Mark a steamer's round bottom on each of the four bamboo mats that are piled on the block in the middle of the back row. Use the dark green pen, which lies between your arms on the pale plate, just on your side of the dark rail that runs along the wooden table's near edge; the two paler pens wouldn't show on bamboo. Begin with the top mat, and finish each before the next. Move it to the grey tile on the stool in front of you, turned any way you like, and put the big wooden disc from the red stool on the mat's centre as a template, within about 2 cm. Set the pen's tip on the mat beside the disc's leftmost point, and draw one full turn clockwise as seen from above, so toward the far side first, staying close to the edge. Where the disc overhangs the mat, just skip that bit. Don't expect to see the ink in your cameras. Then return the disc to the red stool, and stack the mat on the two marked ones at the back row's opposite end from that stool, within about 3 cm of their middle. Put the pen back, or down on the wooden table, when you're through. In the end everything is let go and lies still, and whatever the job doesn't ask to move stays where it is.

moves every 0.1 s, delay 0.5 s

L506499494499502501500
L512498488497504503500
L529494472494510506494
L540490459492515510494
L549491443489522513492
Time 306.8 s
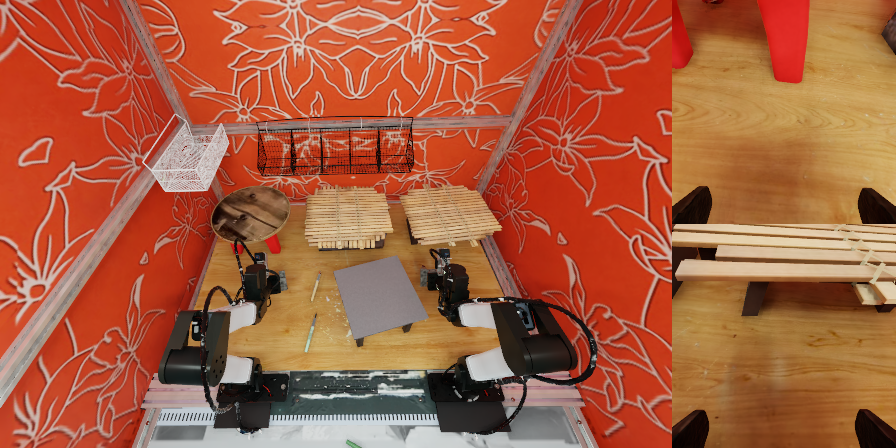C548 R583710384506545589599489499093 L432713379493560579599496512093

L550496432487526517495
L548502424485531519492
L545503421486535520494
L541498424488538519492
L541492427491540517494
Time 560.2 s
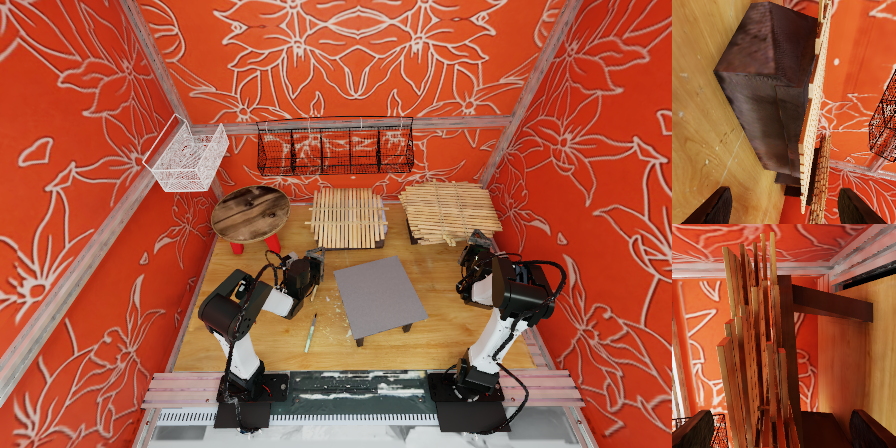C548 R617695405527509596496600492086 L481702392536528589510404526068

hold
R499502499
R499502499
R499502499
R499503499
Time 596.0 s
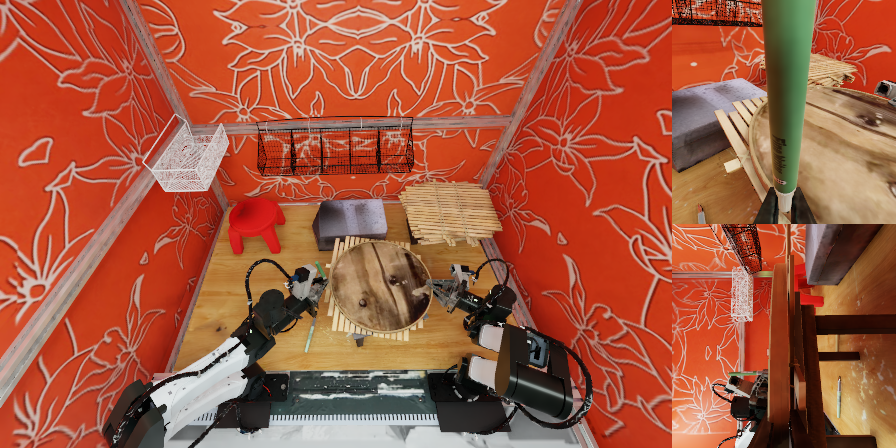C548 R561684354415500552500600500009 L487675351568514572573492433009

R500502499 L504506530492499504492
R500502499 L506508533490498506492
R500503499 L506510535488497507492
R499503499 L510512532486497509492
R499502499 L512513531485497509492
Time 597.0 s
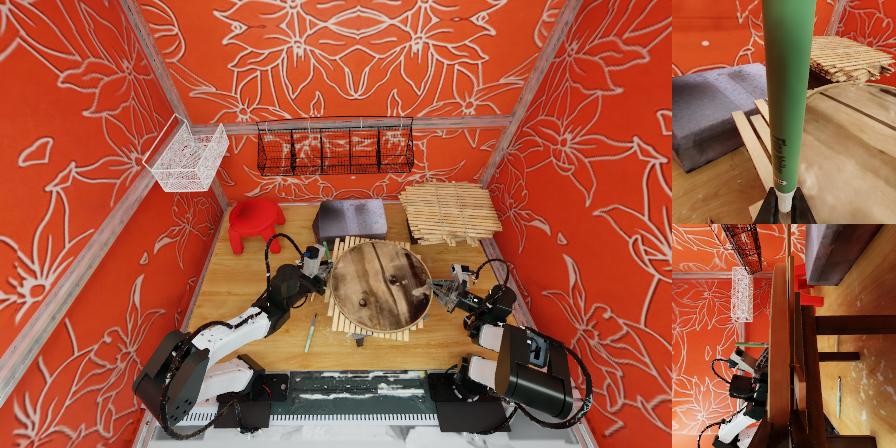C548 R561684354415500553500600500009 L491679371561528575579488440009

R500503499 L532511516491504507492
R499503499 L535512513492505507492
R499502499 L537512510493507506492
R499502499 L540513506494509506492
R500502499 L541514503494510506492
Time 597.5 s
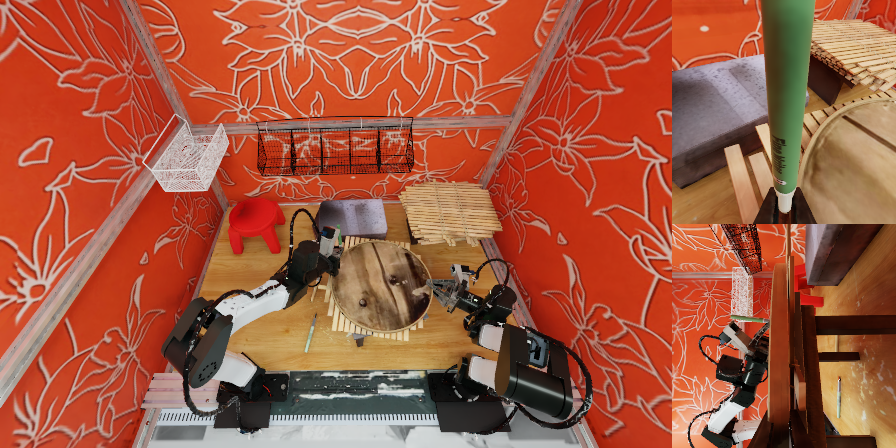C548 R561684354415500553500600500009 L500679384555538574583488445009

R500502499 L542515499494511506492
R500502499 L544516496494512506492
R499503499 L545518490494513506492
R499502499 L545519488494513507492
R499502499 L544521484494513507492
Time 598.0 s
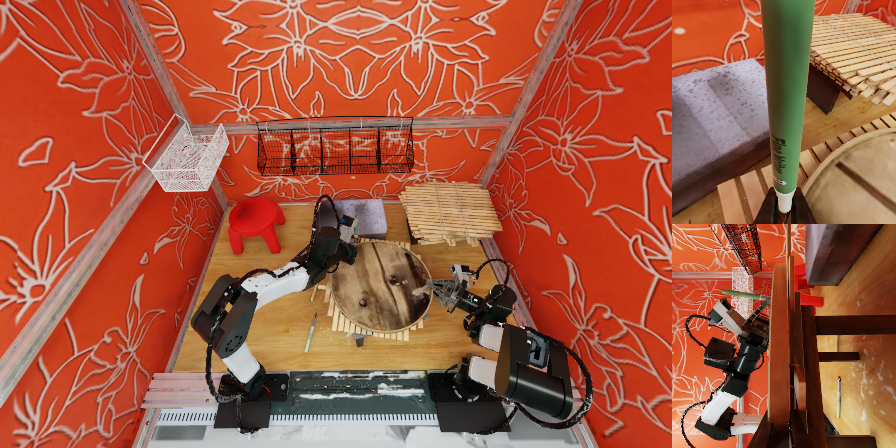C548 R561684354415500553500600500009 L514679393556541572581490442009

R500502499 L544522480494514508492
R500502499 L544523476494515508492
R500502499 L543524475494514509492
R499502500 L541525473494514509492
R499502500 L540526471494514509492
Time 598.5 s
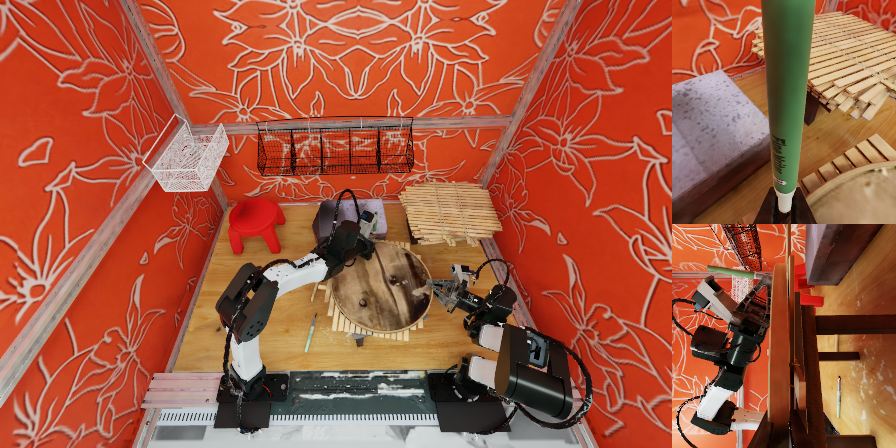C548 R561684354415500552500600500009 L529679395561542568576492436009

R500502500 L537526467494515510492
R500502500 L534527468495514510492
R500502500 L531525468496513509492
R500502501 L530523466497513508492
R500502501 L525512466499511507492
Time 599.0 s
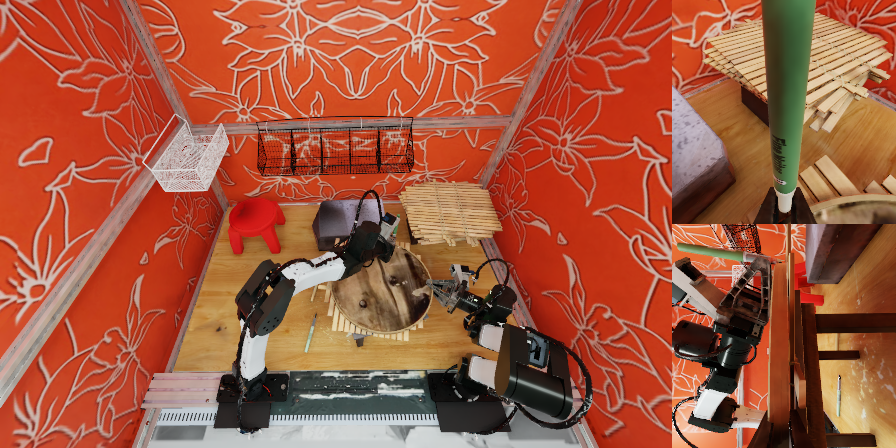C548 R561684354414500552500600500009 L546679390568541560568494427009

R500502501 L520501469500510506492
R500502500 L512486479502506503492
R500502500 L507472488504503500492
R500502501 L502460495504501499492
R500502501 L500449500504500498492
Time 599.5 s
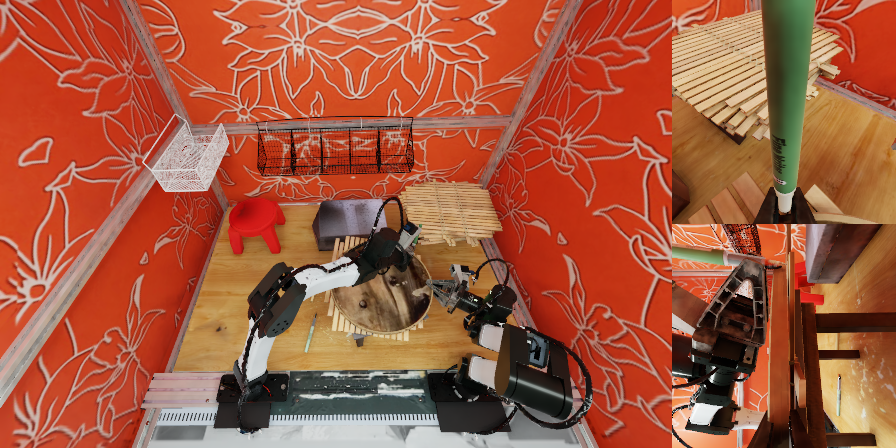C548 R561684354414500552500600500009 L558680380575541552558497419009

R500502501 L498440499505500498492
L496436497505500499492
R500502501 L494453484503502501492
L493472472501504503492
L488486446502509505492
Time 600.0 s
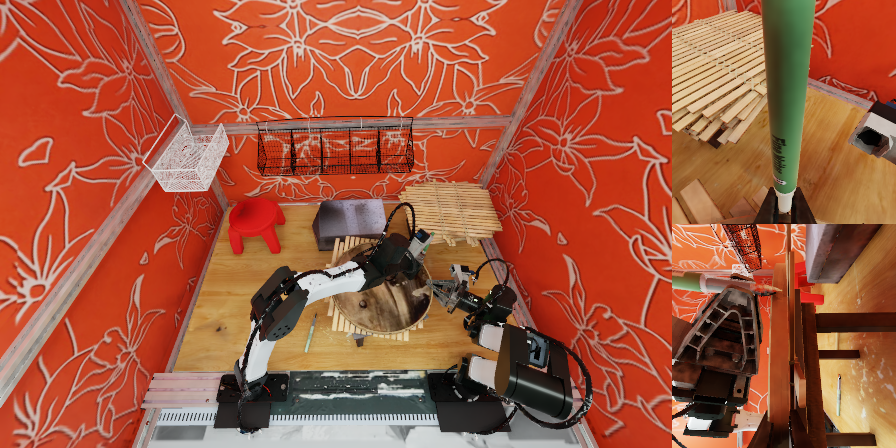C548 R561684354414500551500600500009 L563676375577542549554499416009

L484494425503513506492
L480497410504517506492
L480490407506519503492
L480487418507518500492
L482488428508516498492
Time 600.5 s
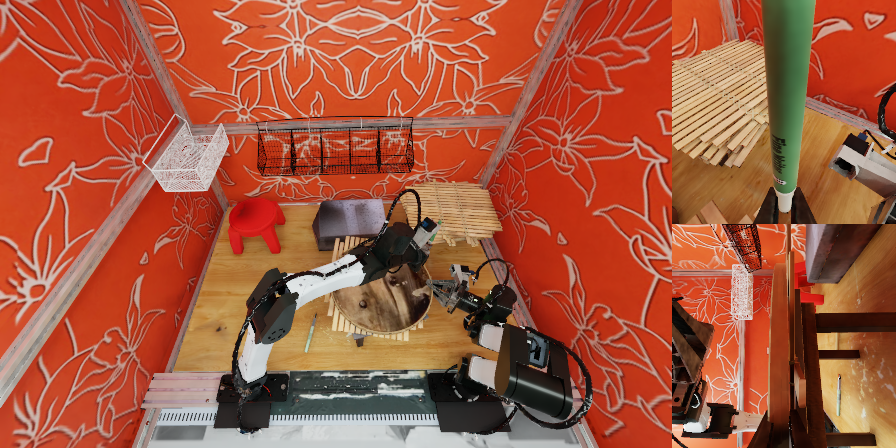C548 R561684354414500551500600500009 L563664369579540548552501414009

L487495450507512497492
L492502466506509496492
L495509486504505496492
L497512496503502497492
L499505500503501496492
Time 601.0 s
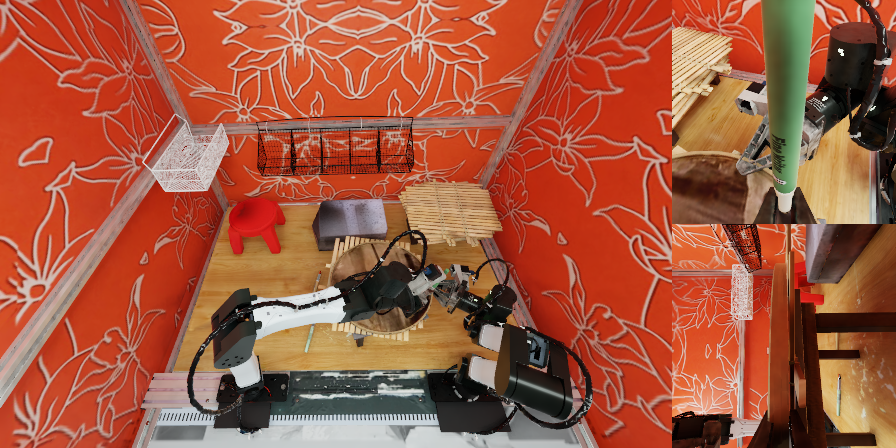C548 R561684354414500551500600500009 L556666332585544529529507405009

L500499502503501495492
L501496502503501496492
L501495502502501497492
L501494501
L500496501
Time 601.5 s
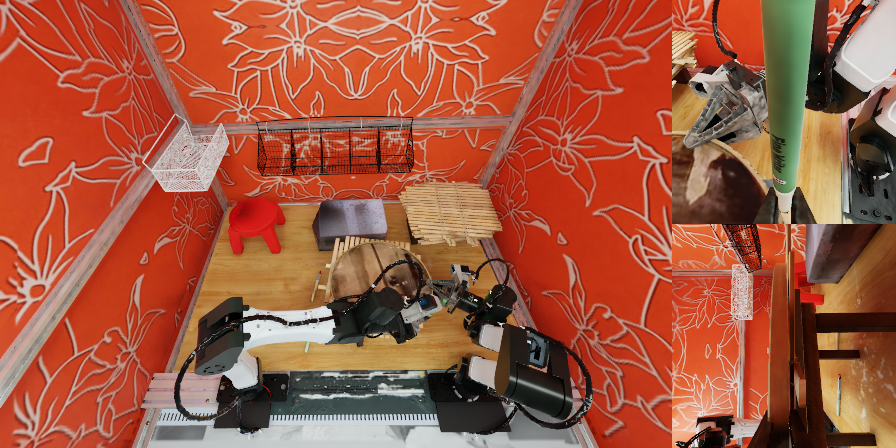C548 R561684354414500551500600500009 L554674323587544524522509403009

L500497501
L499498501
hold
hold
hold
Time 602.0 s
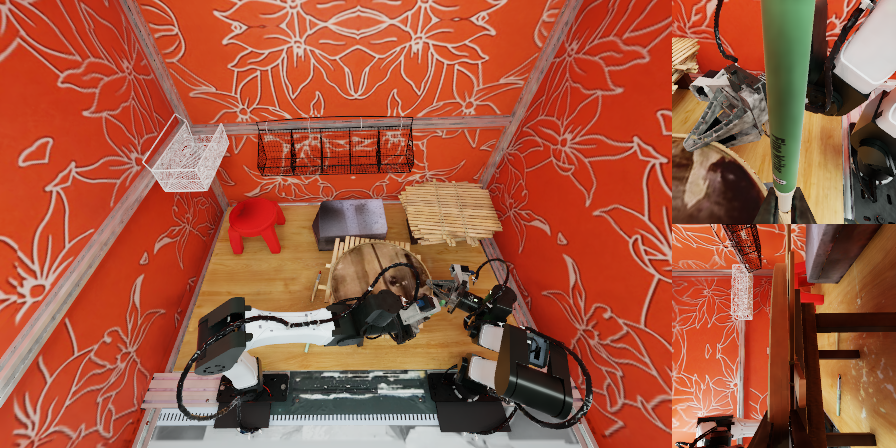C548 R561684354414500551500600500009 L554674323588540524522510403009

hold
hold
L499498500
L499498500
L500498501
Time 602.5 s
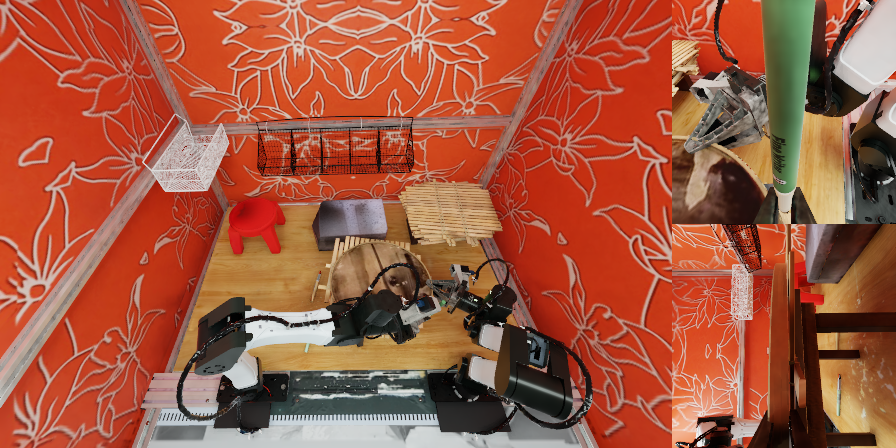C548 R561684354414500551500600500009 L554674323588540524522511403009

L500498500
L500497500
L500497500
L500497500
L501503500
R500501500 L502509500500500501492
L500511499
L498513499
R500502501 L493519497500500503492
R500502501 L489523495499500505492
R500502501 L482525491499501507492
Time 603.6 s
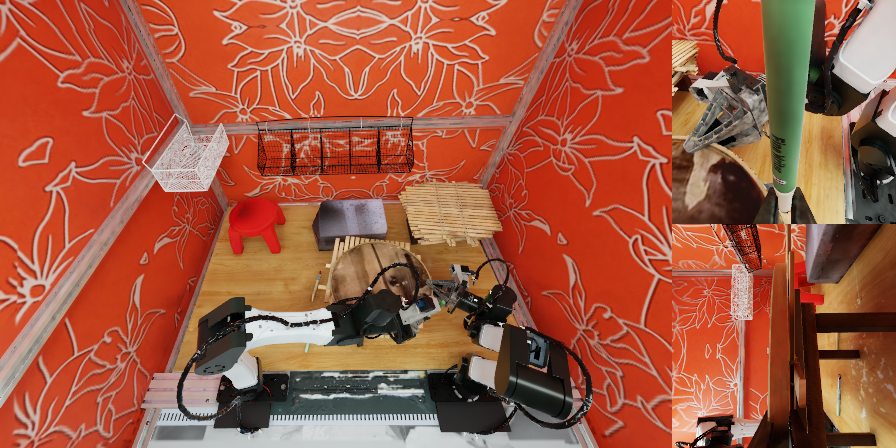C548 R561684354414500551500600500009 L554674323589540524521511403009

L477524489499501507492
L471522486500501506492
L468522485500501506492
L465522486500500505492
L464522488501500505492
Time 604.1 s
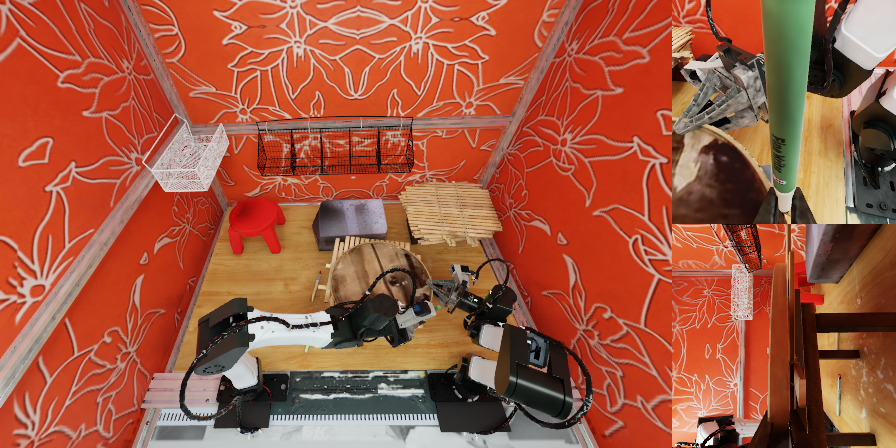C548 R561684354414500551500600500009 L551680322587543523521511403009

L462522493501498504492
L460523499500496503492
L460523502500494503492
L460524504499494503492
L459527507498492505492
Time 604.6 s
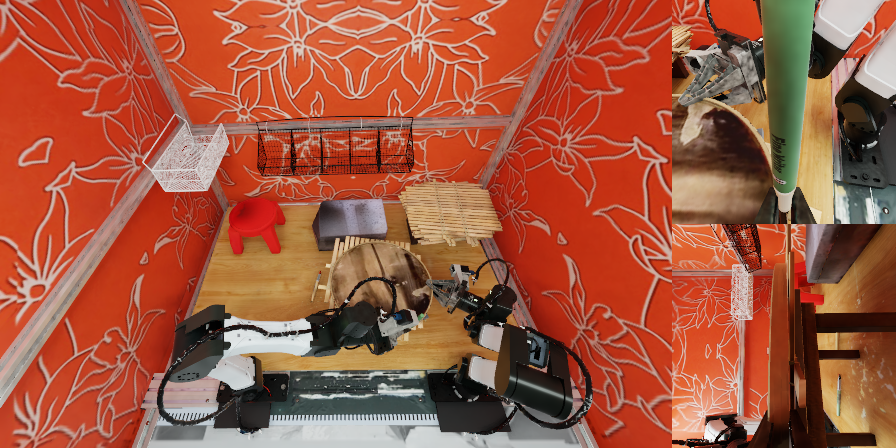C548 R561684354414500552500600500009 L539680317589540521518511402009

L458531509497491506492
L458532510496490507492
L458533512495489508492
L459533514494488509492
L460534516493487509492
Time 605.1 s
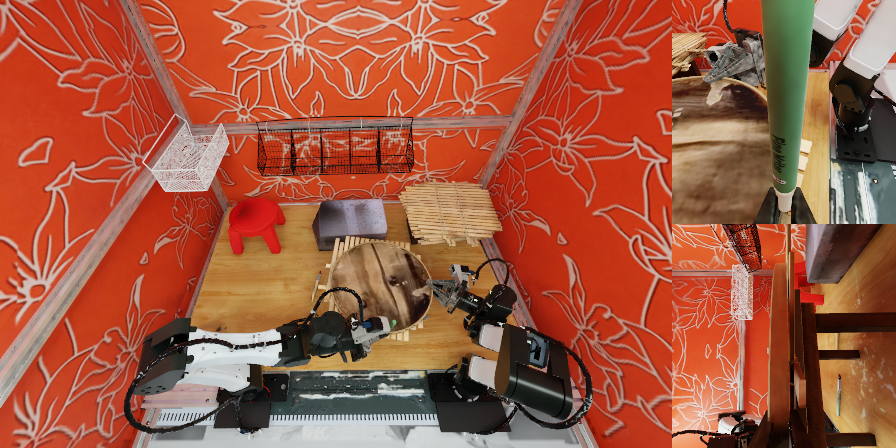C548 R561684354414500552500600500009 L524680315591532525522512403009

L461533518492486508492
L463532520492485508492
L465530522491484507492
L468528524491484506492
L471521527491483503492
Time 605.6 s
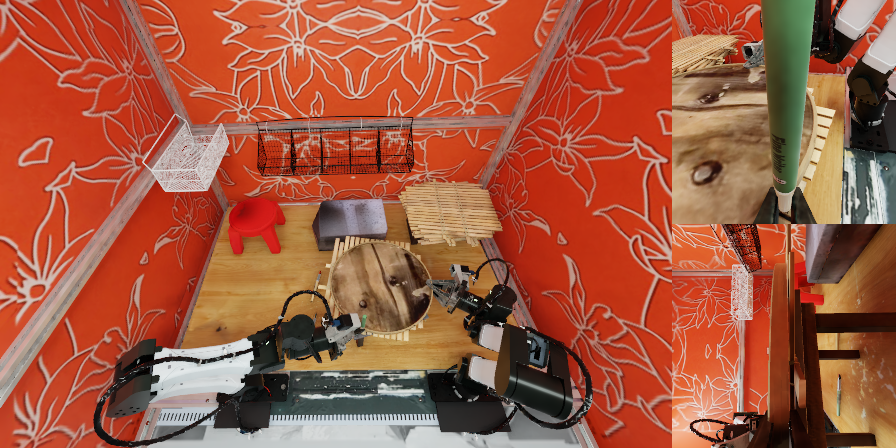C548 R561684354414500552500600500009 L510679319590526535533509406009

L475514529492483500492
L479511530492484499492
L481508532493484497492
L485504532495486495492
L489500533497487493492
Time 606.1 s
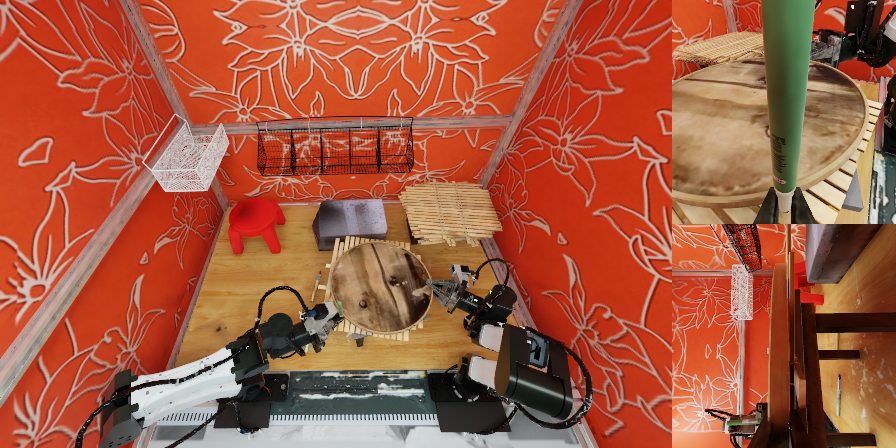C548 R561684354414500552500600500009 L497679328583522550551504414009

L495490534499489491492
L499481536501491489492
L502483534501494491492
L504485533500495493492
L506486526499497496492
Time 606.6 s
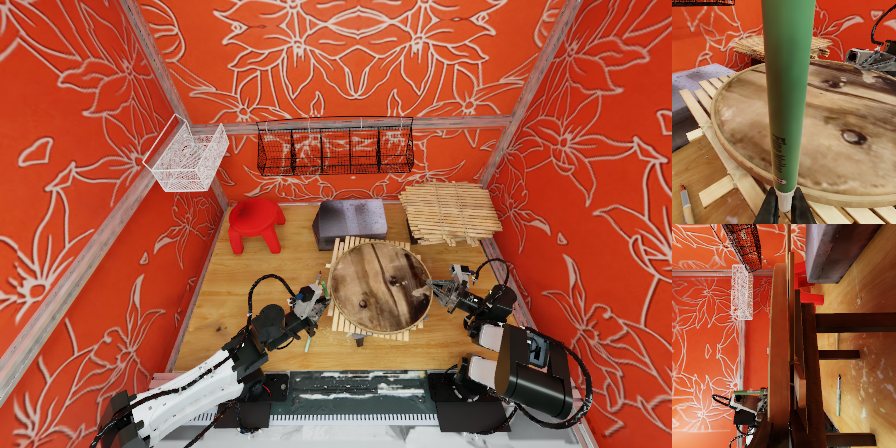C548 R561684354414500552500600500009 L488679341572520567569497427009

L507488521497499498492
L502486513496499501492
L497483509495498503492
L487487508493495505492
L477494509491492506492
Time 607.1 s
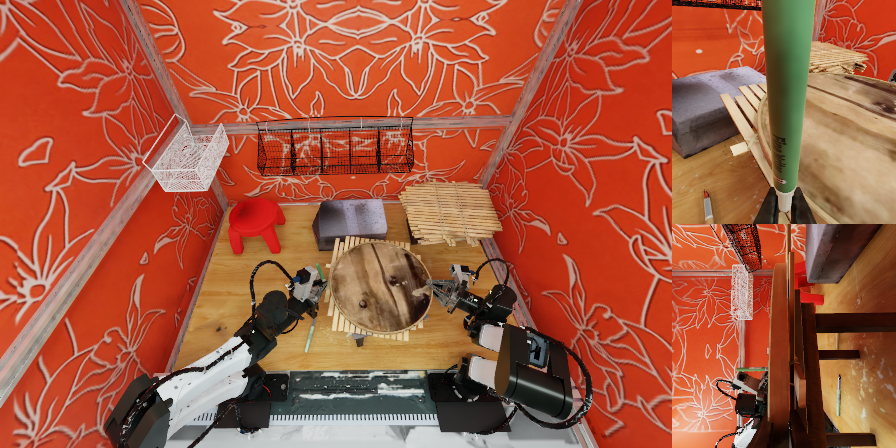C548 R561684354414500552500600500009 L487679355564519574576491436009

R500499501 L461517508482488512492
R501496501 L451537506473485517492
R501488501 L445551498463484520492
R501481502500501501492 L443559490456484521492
R500473502 L443563481450485520492
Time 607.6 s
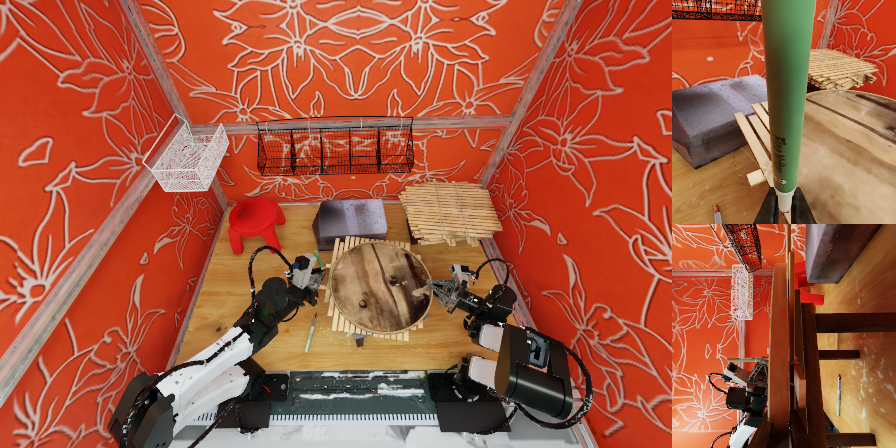C548 R561684354414500552500600500009 L483671359560519578580491441009

R501467503502499501492 L443564474447485518492
R501465503503499500492 L445561467444485515492
R501466503505499499492 L447559462443484513492
R500470502507499498492 L449552459443484510492
R500474502508499498492 L450544458444484509492
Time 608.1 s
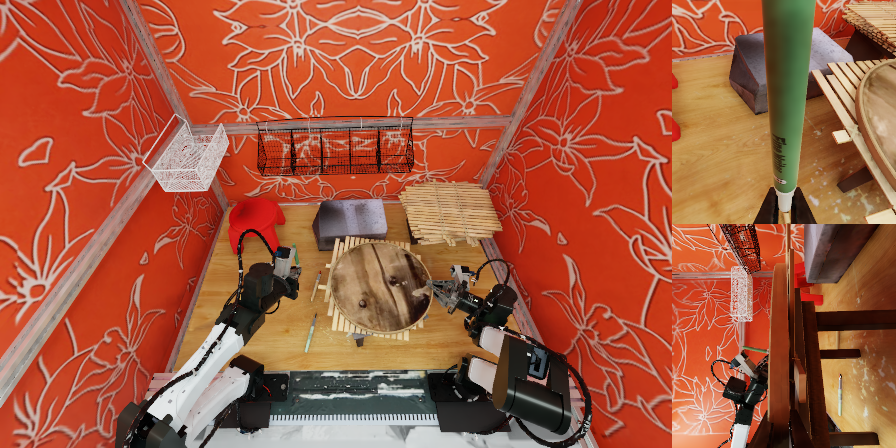C548 R561684353415501553500600497009 L461681362534554577594490466009

R501476503509499498492 L452539459445485507492
R501474503511498497492 L455535459445486505492
R500474502512498497492 L463530460452489504492
R500472502513498496492 L470525462458492502492
R500474501513498496492 L481522465468496501492
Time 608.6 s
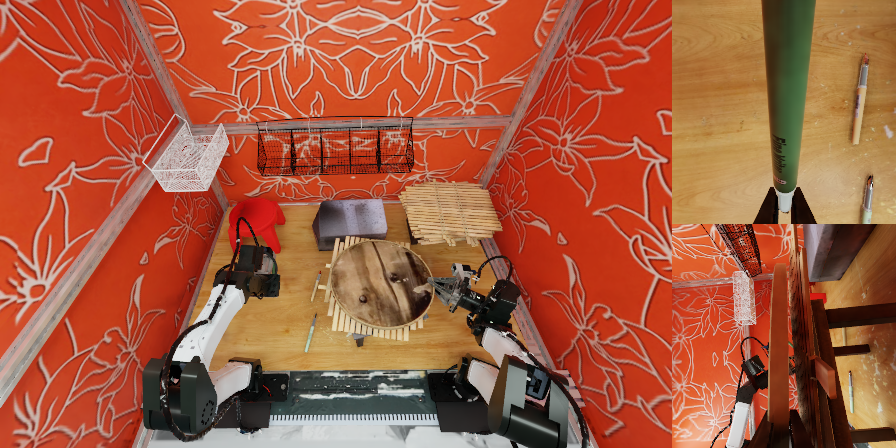C548 R561681353415502553497599490009 L439700357509594532600491498009

R499478500512498496492 L488520470475498501492
R499486498509498497492 L495516473481500501492
R499492498507499497492 L499513476484501500492
R500495499505499498492 L500509478486501500492
R500497501504500498492 L500507477486500500492
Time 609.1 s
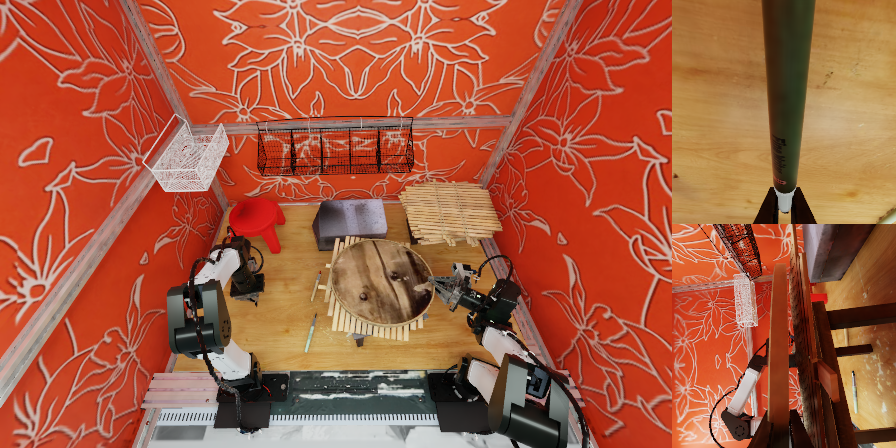C548 R562678354415502553497600492009 L424714352506599488598497519009

R501498502 L500506476486500500492
R501500502 L501505475486500500492
R501502502 L501505475486500500492
R501502502 L501505474486500500492
R501502502 L501504475487500500492
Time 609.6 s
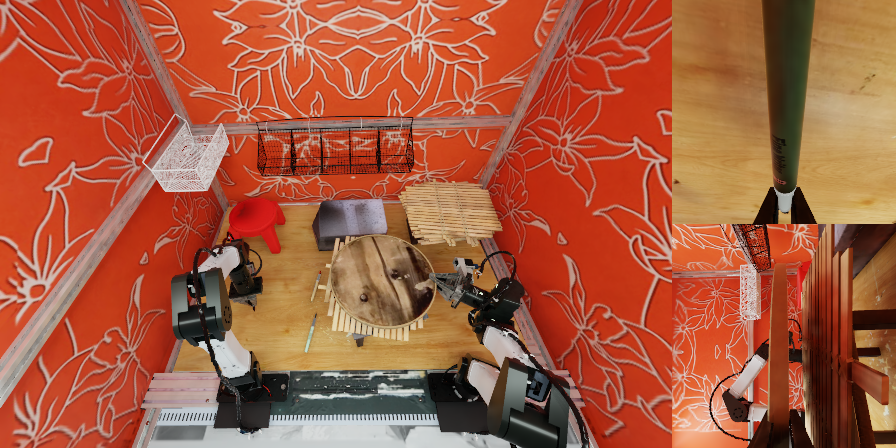C548 R561674353414499551499600500009 L423717352505598483598498519009

R501502502 L501501478489500500492
R501502501 L501498484492500500492
R501502501 L501497489495500499492
R501502501 L501498493497500499492
L501499497
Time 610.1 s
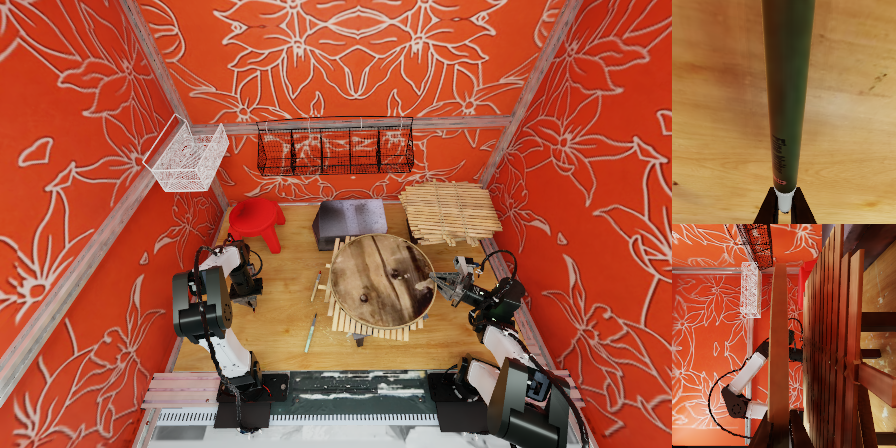C548 R561674353414499551500600501009 L423719350505598478598499519009

hold
hold
hold
hold
R499498498500502500492 L500503503
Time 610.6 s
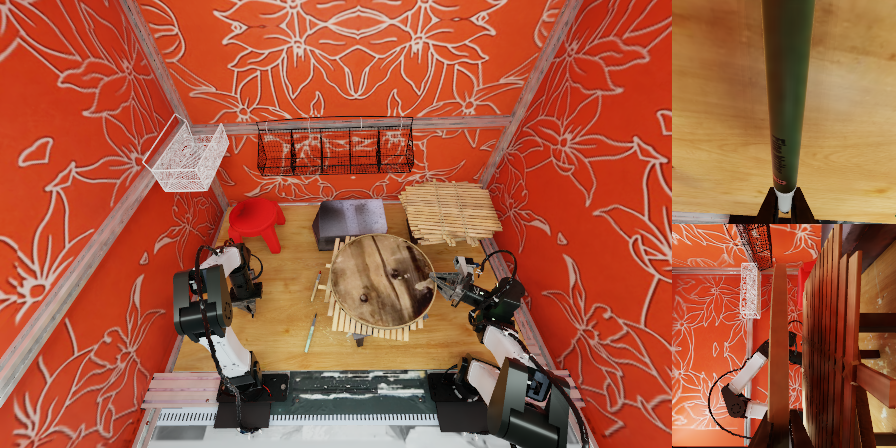C548 R561674354414500551500600500009 L423718346505596472598500519009

R499495497500503500492 L500507505502500500492
R499491494500506500492 L500512506
R498488491499508500492 L500516507
R499490491498509501492 L500516506
R499493493497509501492 L500515505
R500498497496507502492 L500510505503500500492
